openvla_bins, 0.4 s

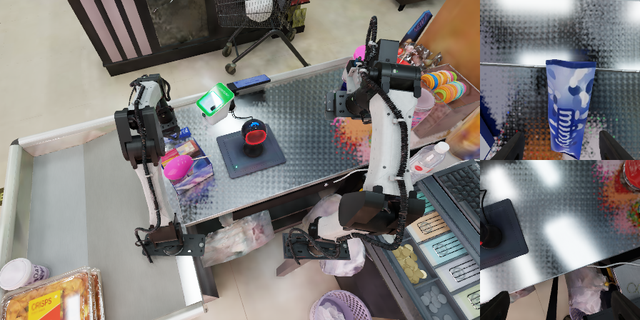R 289 -133 699, 1 5 100, 100 1 -2, 87. L -264 -111 990, 10 50 86, -37 -79 49, 64. Camera 845, 0 -50 -87

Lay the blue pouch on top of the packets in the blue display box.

128 128 128 128 128 128 238 128 133 134 128 128 128 172
